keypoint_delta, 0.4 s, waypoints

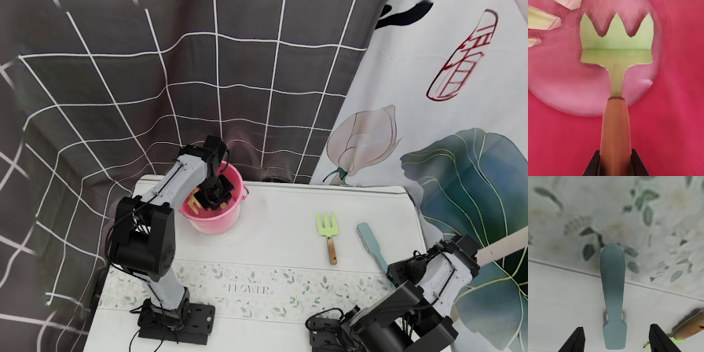R 389 831 211, -8 97 21, -95 -1 -30, 50. L -109 811 406, 17 98 -1, 77 -13 63, 21. Camera 913, 2 85 53, 100 -2 0

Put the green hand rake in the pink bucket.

R500500500495500499504500501 L500498500491500488524496515
